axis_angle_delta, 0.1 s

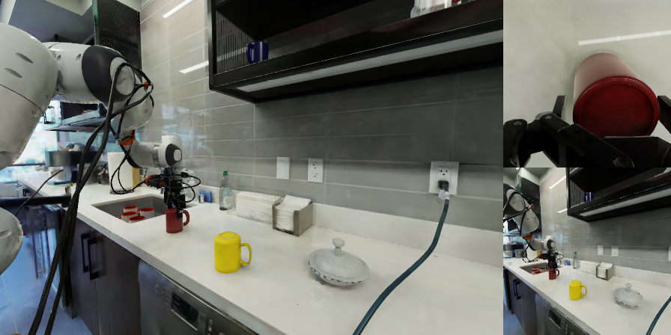R 517 403 65, 0 0 -100, 1 100 0, 89. Camera 109 -429 359, 73 67 -9, 68 -74 0

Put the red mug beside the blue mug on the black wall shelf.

position: -0.1 0.0 0.1; gripper: 8.5
